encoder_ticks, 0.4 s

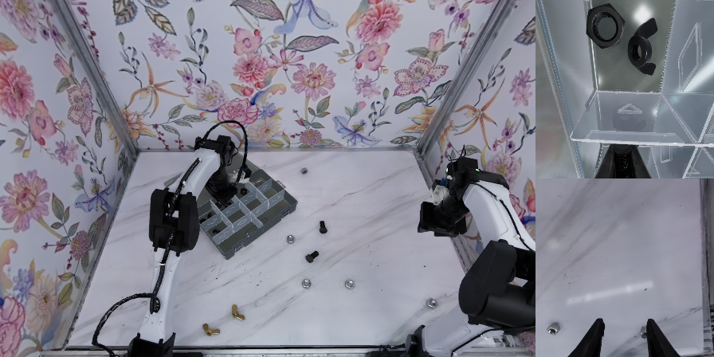R joints -18 93 78 -67 -2 -3, 303 -396 138, 13 0 -99, -26 -97 -3, 40. L joints -14 144 131 -77 0 36, 474 191 45, 2 1 -100, -76 -65 -2, 15. Camera -124 40 870, 64 0 -76, -1 -100 -1
1845,3109,2936,1284,2028,2012,40,1892,3685,3543,1169,2050,2454,15

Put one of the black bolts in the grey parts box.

1845,3109,2936,1284,2028,2012,40,1891,3688,3546,1168,2054,2456,0
